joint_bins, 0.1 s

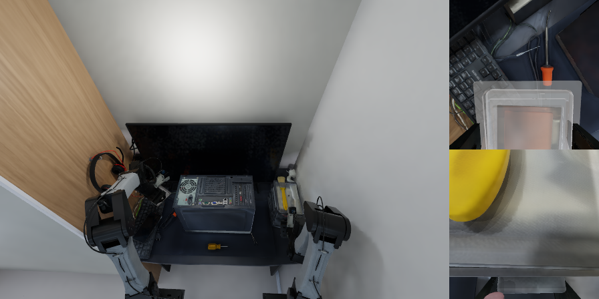R joints -14 123 16 68 -5 -11, 333 -316 83, 77 -10 -63, -6 -99 8, 51. L joints 18 115 82 -45 13 50, 409 344 188, 26 -15 -95, -55 -83 -2, 77. Camera -44 -24 984, 70 4 -71, 4 -100 -2

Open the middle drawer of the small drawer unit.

128 127 128 127 128 128 127 126 122 131 119 125 116 201
